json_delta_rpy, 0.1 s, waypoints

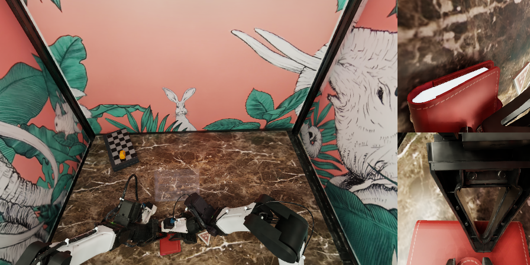R 180 92 37, -14 80 -59, 99 16 -2, 21. L 188 124 31, 12 -70 -70, 9 -70 71, 0. Camera -91 -18 893, 69 0 -73, -2 -100 -2

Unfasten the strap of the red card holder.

{"right": {"position": {"x": 1.9, "y": 2.0, "z": 2.5}, "rotation": {"roll": 1.4, "pitch": -0.5, "yaw": 0.3}, "grip": 0.12}, "left": {"position": {"x": -4.6, "y": 8.3, "z": -10.0}, "rotation": {"roll": 3.4, "pitch": 2.1, "yaw": 1.3}}}
